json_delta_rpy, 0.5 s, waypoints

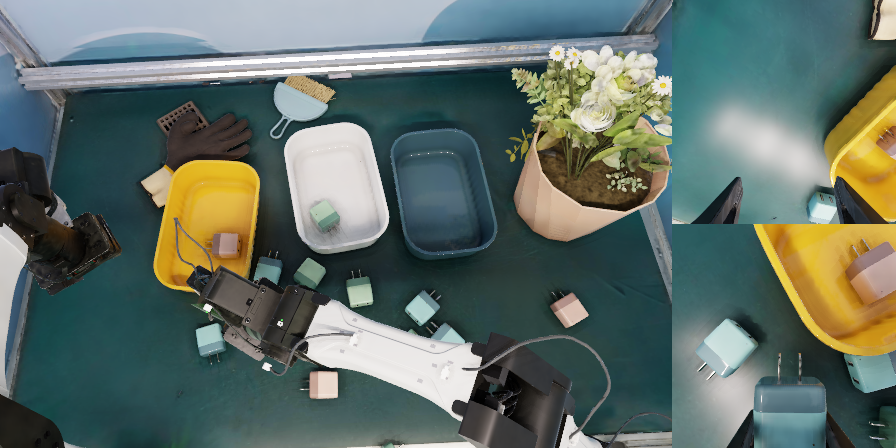R 241 165 78, 25 39 -88, 84 -54 0, 41. L 324 389 138, 12 3 -99, 53 -85 4, 63. Camera 73 20 847, 38 0 -92, -5 -100 -2

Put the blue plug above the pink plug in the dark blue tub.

{"right": {"position": {"x": 9.9, "y": -16.1, "z": 52.7}, "rotation": {"roll": 0.3, "pitch": 0.0, "yaw": -0.7}, "grip": 0.27}, "left": {"position": {"x": 0.0, "y": 0.0, "z": 0.3}, "grip": 0.69}}
